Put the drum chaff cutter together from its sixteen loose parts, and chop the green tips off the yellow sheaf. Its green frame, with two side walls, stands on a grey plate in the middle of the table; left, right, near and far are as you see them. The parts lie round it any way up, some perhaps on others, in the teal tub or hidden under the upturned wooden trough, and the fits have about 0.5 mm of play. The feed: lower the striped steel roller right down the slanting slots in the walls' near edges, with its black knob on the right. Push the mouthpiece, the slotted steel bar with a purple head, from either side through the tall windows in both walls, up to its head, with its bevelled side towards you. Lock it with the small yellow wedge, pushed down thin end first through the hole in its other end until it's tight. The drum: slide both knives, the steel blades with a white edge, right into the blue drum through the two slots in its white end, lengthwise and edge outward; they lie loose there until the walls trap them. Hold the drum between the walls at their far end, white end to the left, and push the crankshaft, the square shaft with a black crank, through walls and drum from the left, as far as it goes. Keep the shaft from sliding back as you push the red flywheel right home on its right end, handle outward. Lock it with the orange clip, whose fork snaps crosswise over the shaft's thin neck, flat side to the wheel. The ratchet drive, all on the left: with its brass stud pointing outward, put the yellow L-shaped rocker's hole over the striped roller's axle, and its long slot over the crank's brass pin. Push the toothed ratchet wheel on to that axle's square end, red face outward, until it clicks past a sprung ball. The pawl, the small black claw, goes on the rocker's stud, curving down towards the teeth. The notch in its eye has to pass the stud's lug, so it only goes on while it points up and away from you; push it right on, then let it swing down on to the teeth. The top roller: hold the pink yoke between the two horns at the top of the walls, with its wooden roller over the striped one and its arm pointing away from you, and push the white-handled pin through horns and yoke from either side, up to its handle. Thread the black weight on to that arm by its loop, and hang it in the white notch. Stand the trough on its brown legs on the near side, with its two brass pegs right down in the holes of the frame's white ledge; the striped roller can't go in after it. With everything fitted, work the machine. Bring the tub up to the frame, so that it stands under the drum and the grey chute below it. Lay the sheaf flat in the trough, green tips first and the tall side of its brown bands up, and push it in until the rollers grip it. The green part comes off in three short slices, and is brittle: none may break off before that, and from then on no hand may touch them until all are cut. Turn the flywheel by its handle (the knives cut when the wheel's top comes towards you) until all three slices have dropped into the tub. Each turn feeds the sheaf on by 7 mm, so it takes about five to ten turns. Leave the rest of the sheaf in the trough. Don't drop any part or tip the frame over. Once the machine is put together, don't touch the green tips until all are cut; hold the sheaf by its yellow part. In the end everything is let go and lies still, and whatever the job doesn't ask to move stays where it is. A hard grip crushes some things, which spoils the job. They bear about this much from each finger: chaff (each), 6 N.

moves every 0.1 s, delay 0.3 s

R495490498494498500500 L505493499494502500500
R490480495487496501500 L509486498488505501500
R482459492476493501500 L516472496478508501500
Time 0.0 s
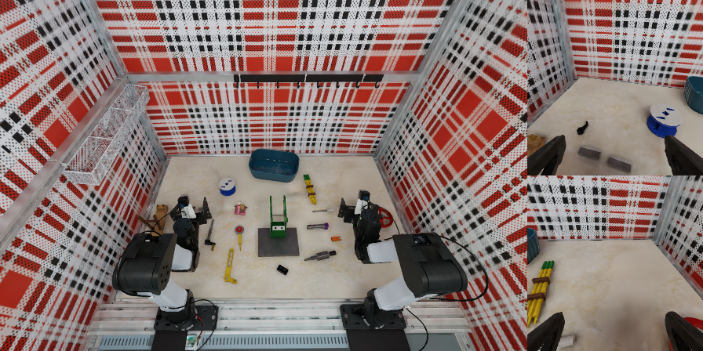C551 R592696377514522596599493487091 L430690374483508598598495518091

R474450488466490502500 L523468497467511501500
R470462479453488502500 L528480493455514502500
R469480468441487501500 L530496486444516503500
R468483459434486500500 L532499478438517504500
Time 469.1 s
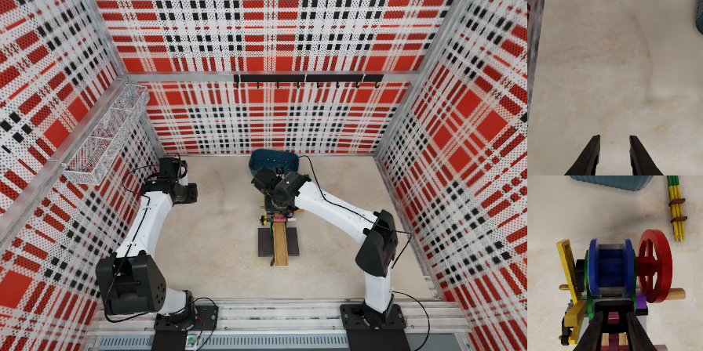C551 R514680363502588547600498501020 L430679372495585553600500508027

R499502501
R499502501
R500502501
R500502501
R500502501
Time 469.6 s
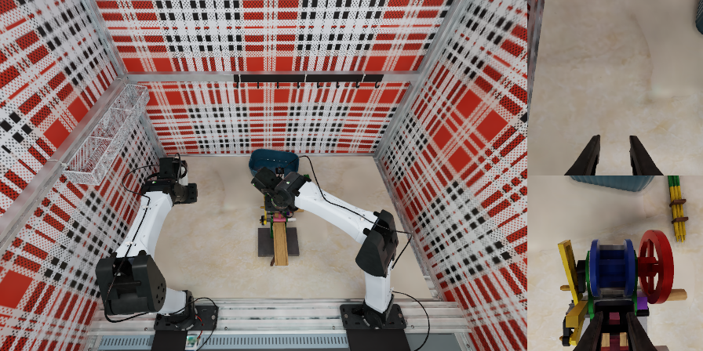C551 R514681363501588547600498501020 L430679372495585553600500508027

R500500500
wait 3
R500500500500500500514
R500500500500500500508
R500500500500500500505
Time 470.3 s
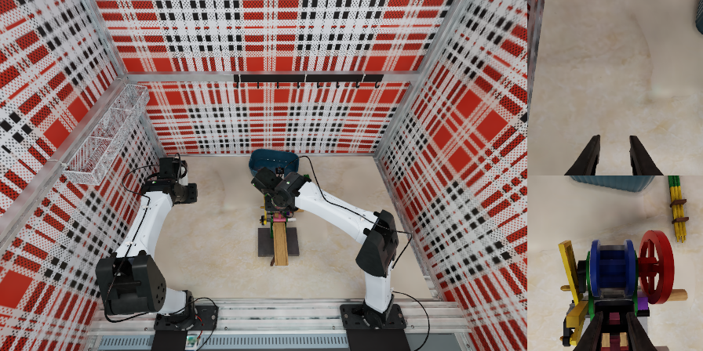C551 R514681363501588547600498501020 L430679372495585553600500508027

hold
hold
hold
hold
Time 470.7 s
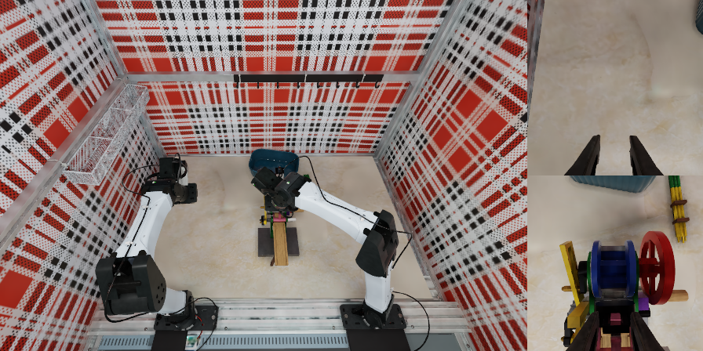C551 R514680363501588548600499501028 L430679372495585553600500508027

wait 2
R501493495
R501486491
R507469498501501501500
R511452508503503502500
R522451536507505503500
R532462557508507502500
R541492575508508499506
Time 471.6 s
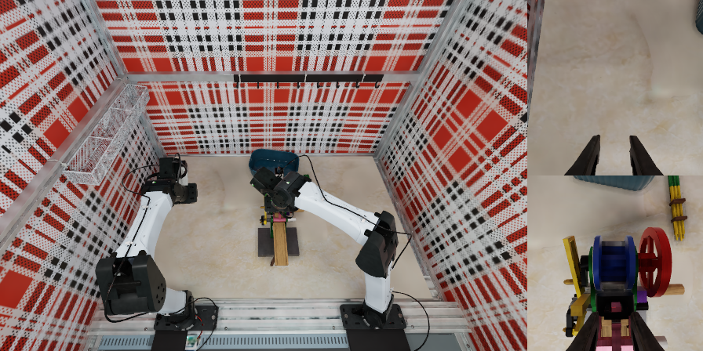C551 R513674362499588548600500502028 L430679372495585553600500508027

R539514581507507497506
R531532581508504497506
R525538582510503499500
R522546581511503501500
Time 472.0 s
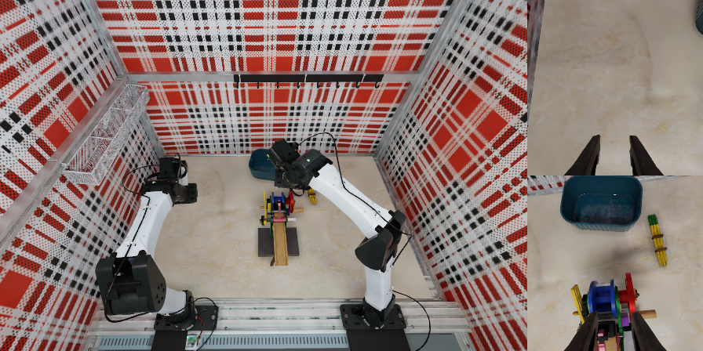C551 R526664384501582558599506490033 L430679372495585553600500508027

R519550581512503503500
R516559575512502503500
R513565570511501504500
R508563563510500504500
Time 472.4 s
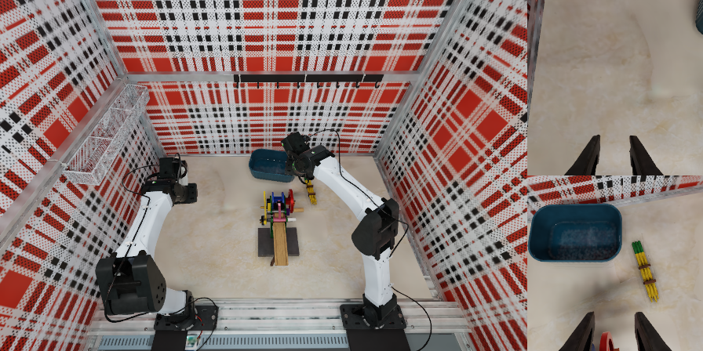C551 R537677406506577564598506483035 L430679372495585553600500508027

R504557560509499504500
R500542550507498503500
R497529541506498503500
R496510530506498503500
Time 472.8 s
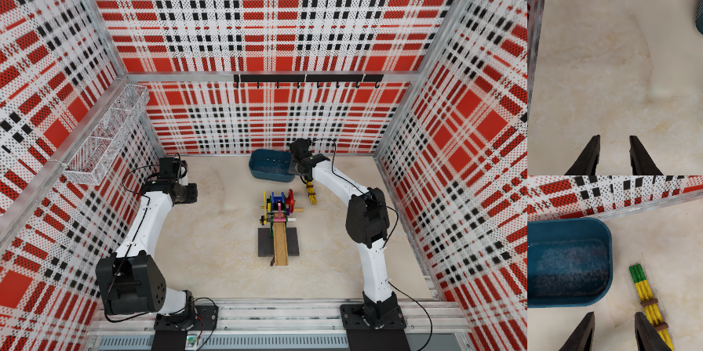C551 R541696420508573567598508480035 L430679372495585553600500508027

R496498521506498503500
R498497514504498502500
R500500512503498502500
R500502510502499501500
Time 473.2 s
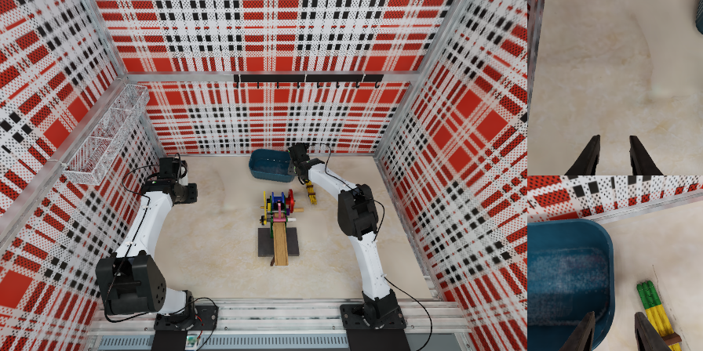C551 R541703428507572569598509481035 L430679372495585553600500508027

R501504509
R501506505
R500506502
R500503500
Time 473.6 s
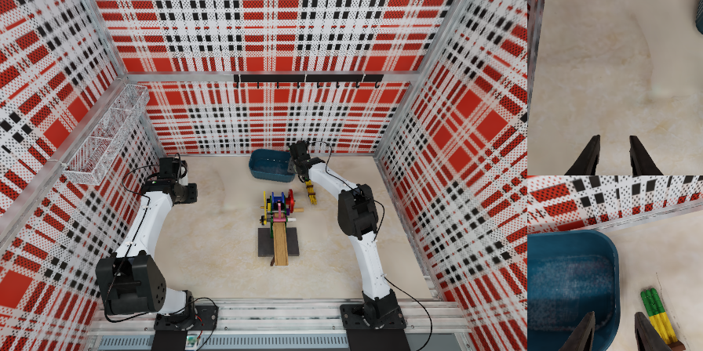C551 R540702430505570571598511482035 L430679372495585553600500508027

hold
hold
hold
R501505506
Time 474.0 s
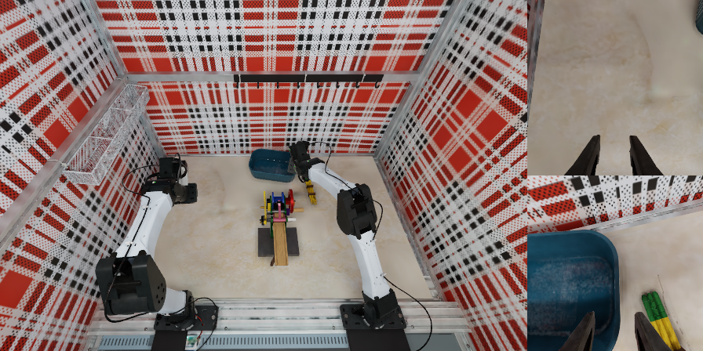C551 R540703431505570571598511483035 L430679372495585553600500508027

R502510510
R502513511
R503516509
R502514508
R501509508
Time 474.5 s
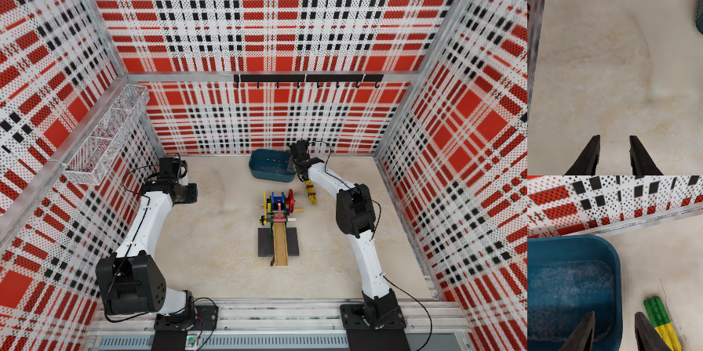C551 R541705433505570572598511483035 L430679372495585553600500508027

R501507507
R501505504
R501506504
R501507504
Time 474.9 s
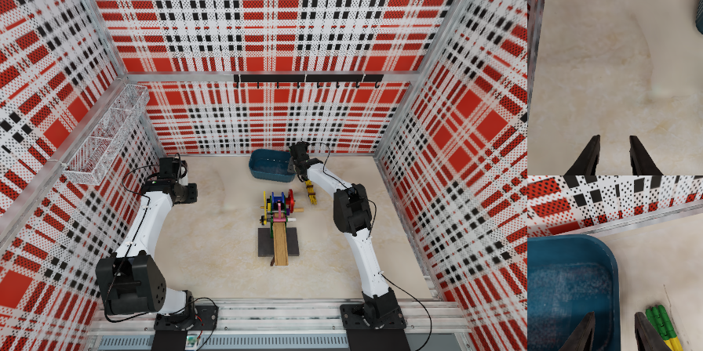C551 R541708436505570571598511482035 L430679372495585553600500508027

R500508505
R501508502
R501506500
R501504499
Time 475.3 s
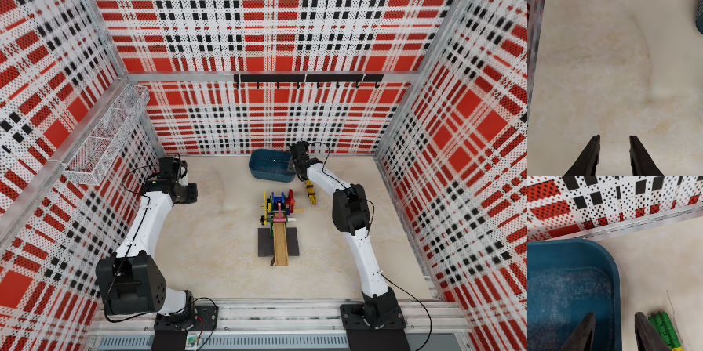C551 R541710438505569572598511483035 L430679372495585553600500508027

R501503499
R501503499
R501503499
R501503498
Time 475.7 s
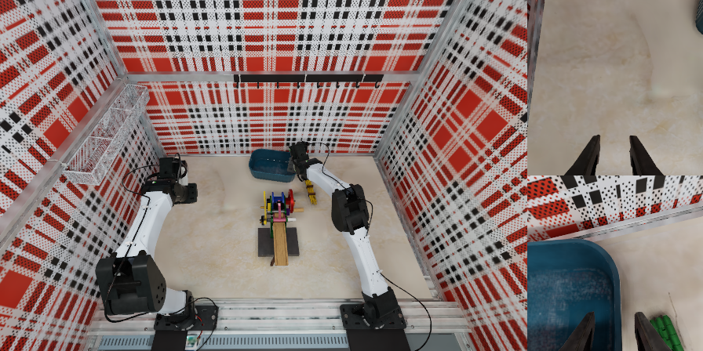C551 R541710438505570572598511483035 L430679372495585553600500508027

R501503498
R501503498
R501503498
R501503498
R501502499
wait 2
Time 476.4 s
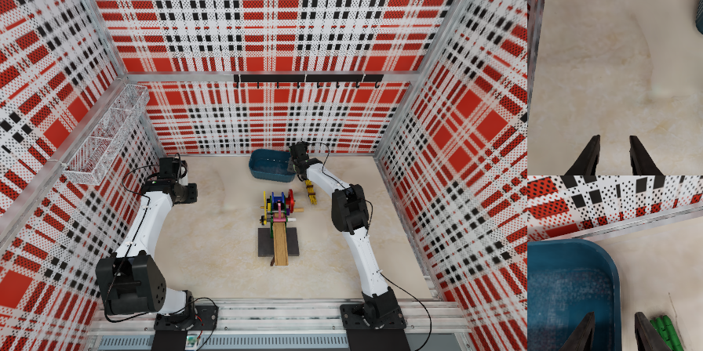C551 R541711438505570571598511483035 L430679372495585553600500508027

hold
R500501500500500500492
R500501500500500500492
R500501500500500500484
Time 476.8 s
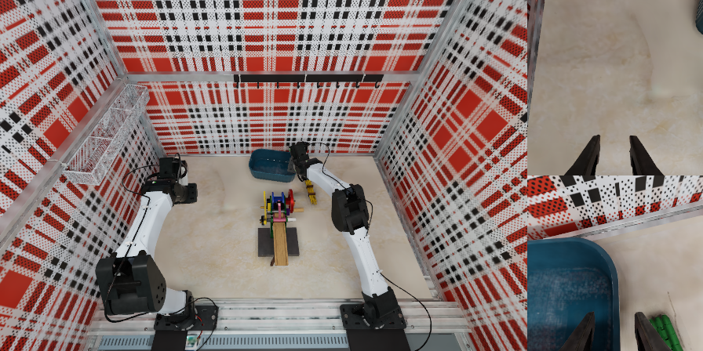C551 R542711438505570571598511482034 L430679372495585553600500508027

R500501500500500500484
R500501500500500500486
R499501500500500500490
R500501500500500500492
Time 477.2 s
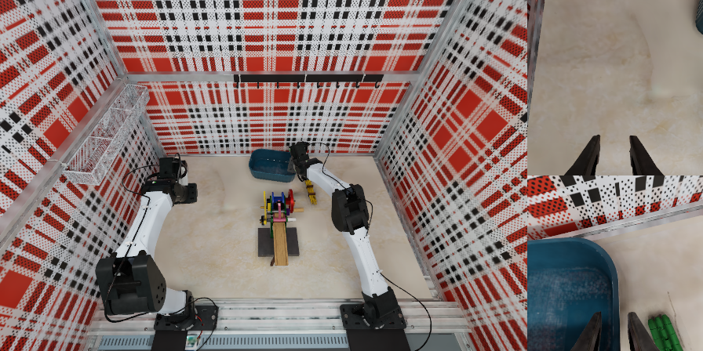C551 R542711438505570571598511482015 L430679372495585553600500508027

R499501500500500501495
hold
hold
hold
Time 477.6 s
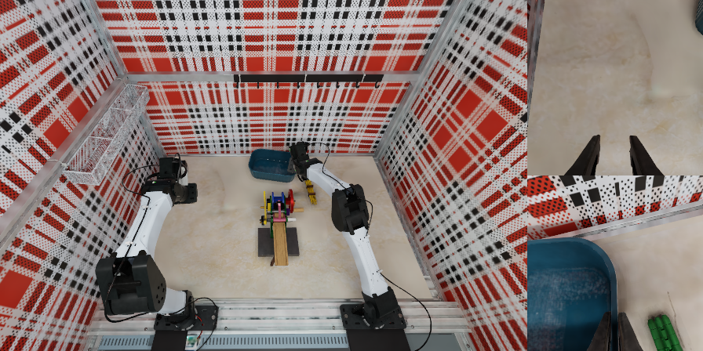C551 R542711438505570571598511482006 L430679372495585553600500508027

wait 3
R500499494
R501497489500499500496
R505498474500497500496
R509499461498496499496
R508499463497496498496
R508498462497495498496
R507498461499494498496
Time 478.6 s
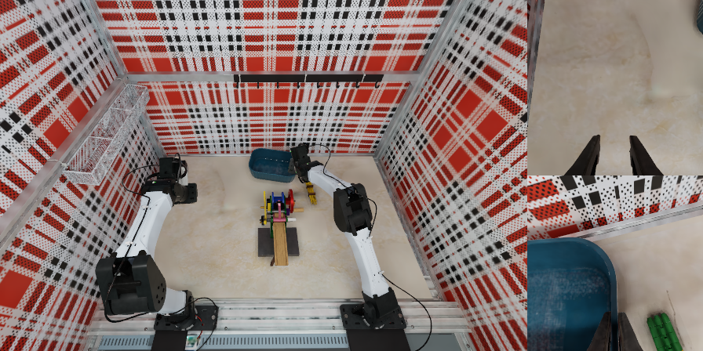C551 R543711432503569573598513484006 L430679372495585553600500508027

R506498463497495498496
R507498461497494497496
R506498460498494498496
R506498463497494498496
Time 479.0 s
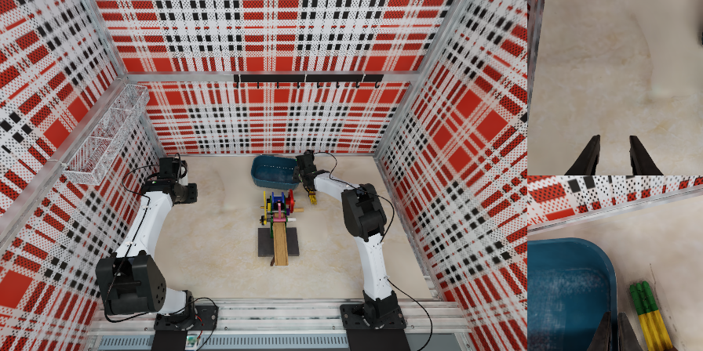C551 R546711422501568573598513487006 L430679372495585553600500508027

R507498460497494498496
R506497459498494498496
R505498462498494498496
R507498460497494498496
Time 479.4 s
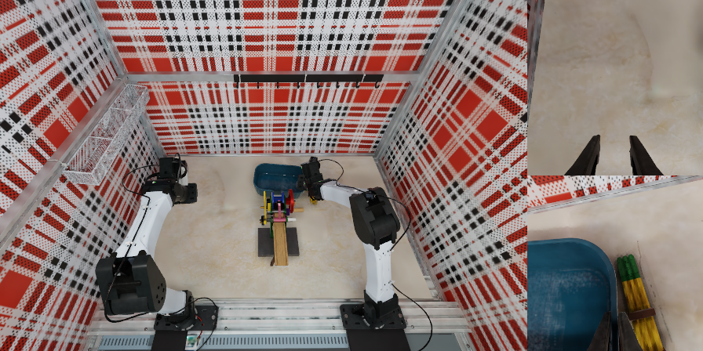C551 R548711414498568573599513491006 L430679372495585553600500508027

R507498460498494499496
R506498464498494499496
R505498464497494498496
R503497469498495499496
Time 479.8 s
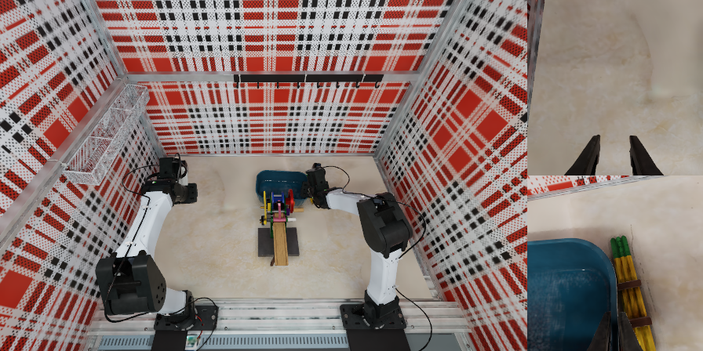C551 R551711403495568573599512495006 L430679372495585553600500508027

R503497468498496499496
R503497473498497499496
R500497477498497499496
R499497479498498499496
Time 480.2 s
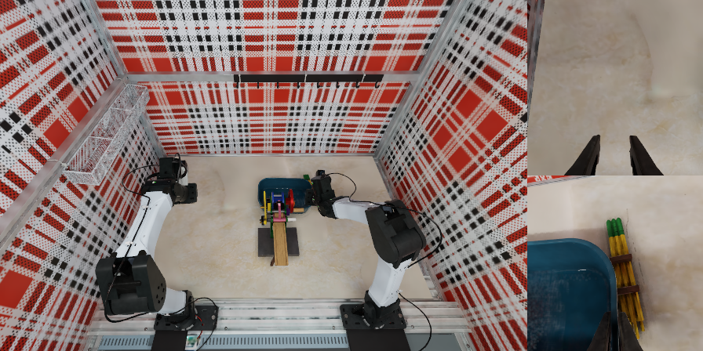C551 R554711393493569572599512498006 L430679372495585553600500508027

R498497479498498499496
R497497480
R498497483
R498497483
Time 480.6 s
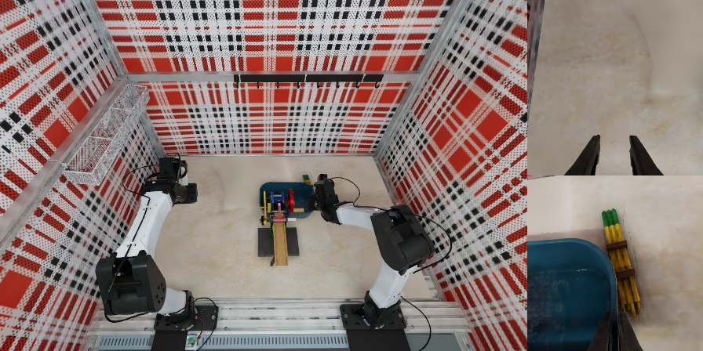C551 R555711389493569572599511499006 L430679372495585553600500508027

R498497483
R498497482
R498497485
R498497487
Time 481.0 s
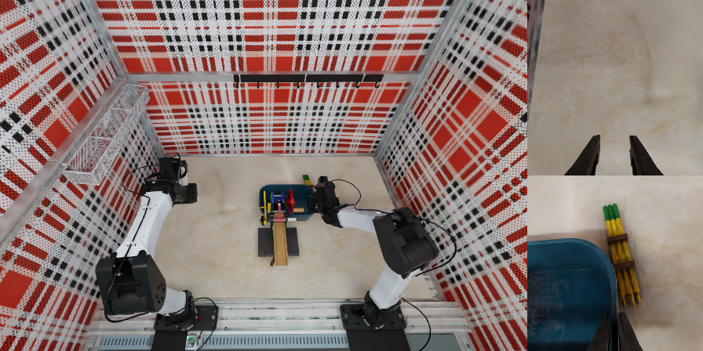C551 R555711387492569572599511500006 L430679372495585553600500508027

R498497490
R498497490
R498497490
R498497490
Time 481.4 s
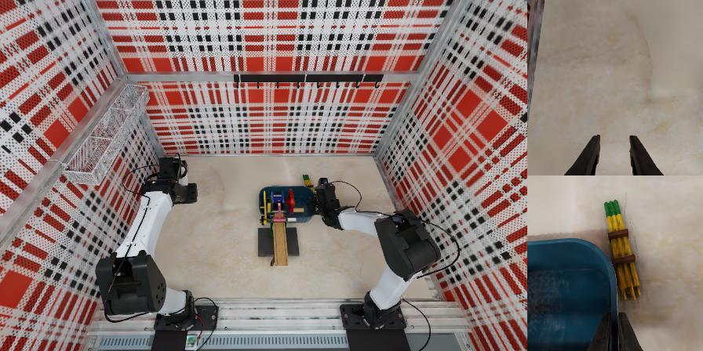C551 R554711385492569572599511501006 L430679372495585553600500508027

R498497492
R499497495
R500498498
hold
hold
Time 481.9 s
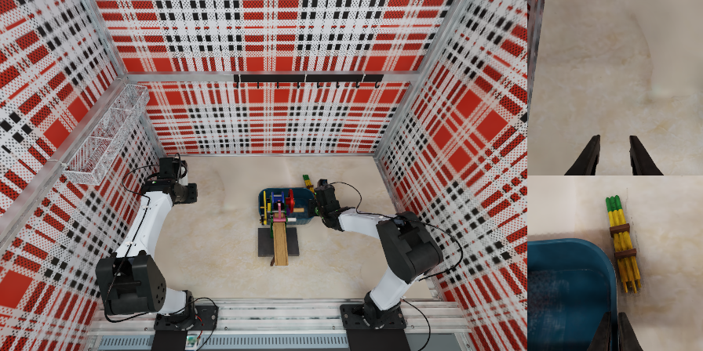C551 R554711383492570571599511501006 L430679372495585553600500508027

R500498502
R500498502
R500498502
R500498502
R500498502
R500498502
R500498502
R500498502
R500499501
R500498501
hold
R500499501
R500498501
R500499501
R500500499
R500502496
R500503496
R500502496
R499502498
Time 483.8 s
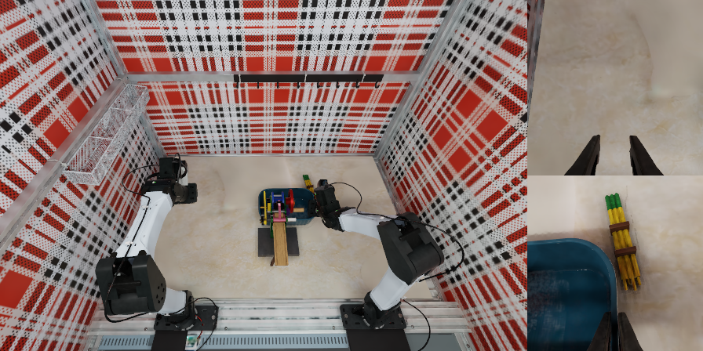C551 R554711382492570571599511500006 L430679372495585553600500508027

R499502498
R499502498
R499502498
R499502498
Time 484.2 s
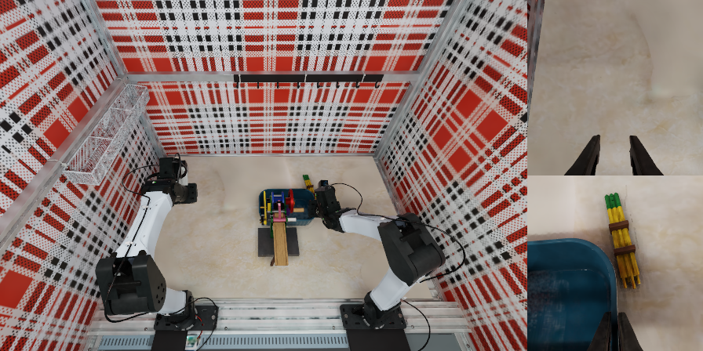C551 R554711382492570571599511500006 L430679372495585553600500508027

R499502499
R499502499
R500502499
R499502499
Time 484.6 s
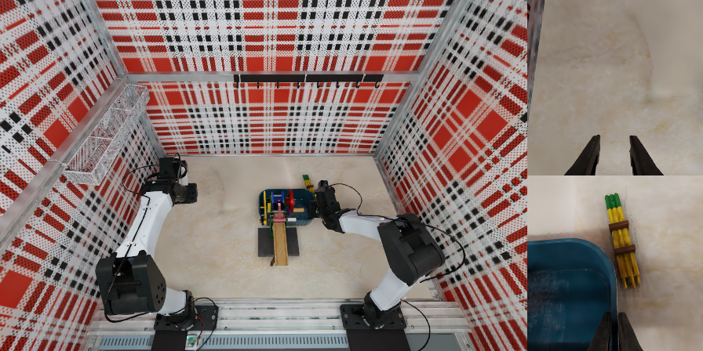C551 R554711382492570571599511500006 L430679372495585553600500508027

R499502499
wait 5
R500501499500500500526
R500501499500500500526
R501501500500500500519
R501498503
R502497503
R502498503
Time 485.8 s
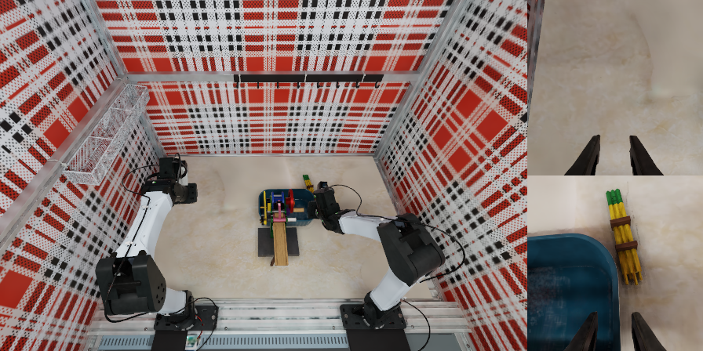C551 R554712381491570571599511501030 L430679372495585553600500508027

R501498503
R501498503
R502493497
R502488491
R505471489500494498500
R508456487500488497500
R508452499499474494500
R507453512498464492500
R504466520496455489500
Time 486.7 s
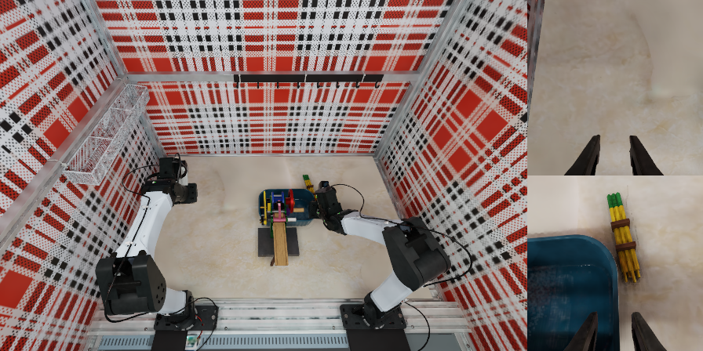C551 R554705378489570571599511504030 L430679372495585553600500508027

R499481516494449488500
R494501511492445487505
R494511507491444488505
R494516506492444489505
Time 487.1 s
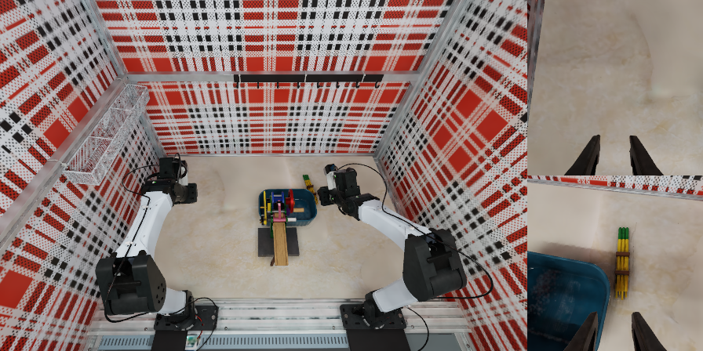C551 R559688387473569567594503535030 L430679372495585553600500508027

R495516506493444490500
R496522504493444491500
R498528502493445492500
R500540499491445492500
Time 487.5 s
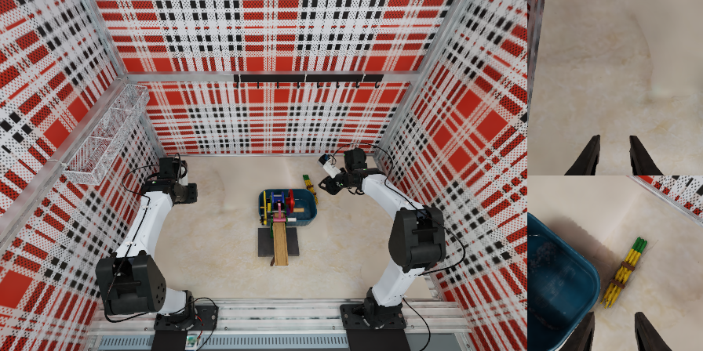C551 R561690398454578542562494578036 L430679372495585553600500508027

R502549497490446492500
R501552491490453494500
R501550483489461496500
R501532474488474498500
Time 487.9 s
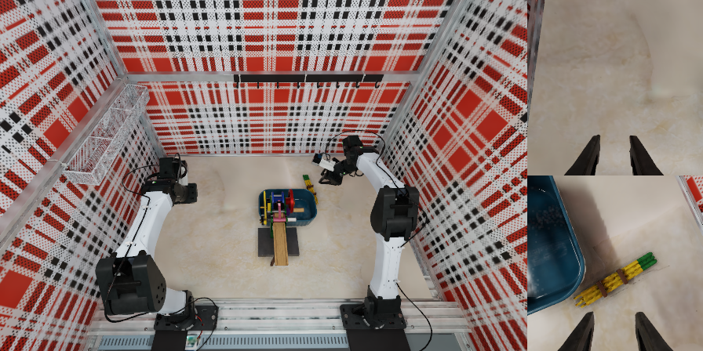C551 R562701408450585518516489598036 L430679372495585553600500508027

R501514475490484500500
R501504475491492501500
R501502480492495501500
R500503484493497501500
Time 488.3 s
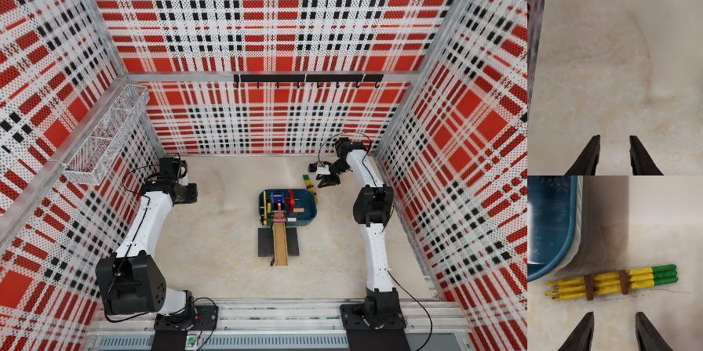C551 R562711407451587502491492599036 L430679372495585553600500508027

R500502486493498501500
R500504488494499501500
R500504492495500501500
R500505494496501501500
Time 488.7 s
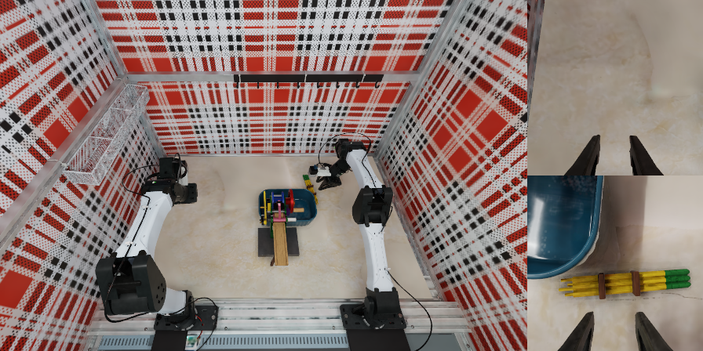C551 R562710405451587498488495599036 L430679372495585553600500508027

R500504497497501501500
R499504499
R499502500
hold
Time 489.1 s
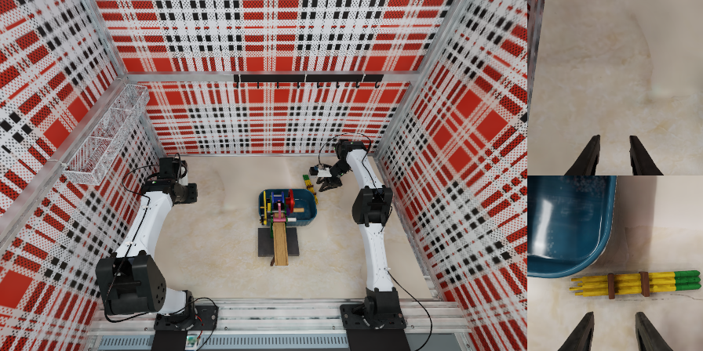C551 R562711403451587495487499599036 L430679372495585553600500508027

R499498502
R499498502
R500498502
R500498502
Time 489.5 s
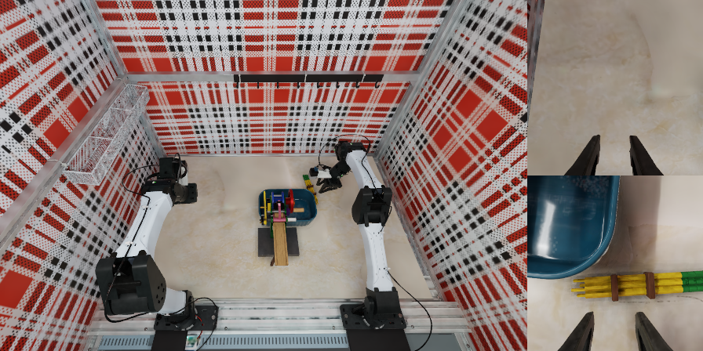C551 R562712402450587494487500599036 L430679372495585553600500508027

R500498502
R500498502
R500498502
R500498501
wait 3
